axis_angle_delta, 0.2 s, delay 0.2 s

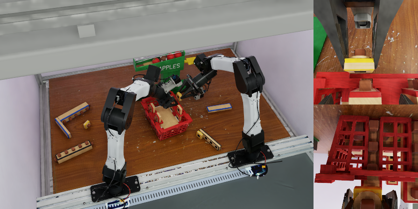R 339 -84 125, -14 85 -51, -98 -18 -2, 30. L 323 -33 128, 14 -71 -69, -98 -17 -1, 71. Camera -598 311 1164, 65 -19 -74, -27 -96 1

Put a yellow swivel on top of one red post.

right position: -0.5 0.2 -0.4; rotation: 0.40 0.89 0.24 2.1; gripper: 0.0
left position: 0.1 0.0 -1.3; rotation: 0.55 0.84 0.00 1.7; gripper: 7.2
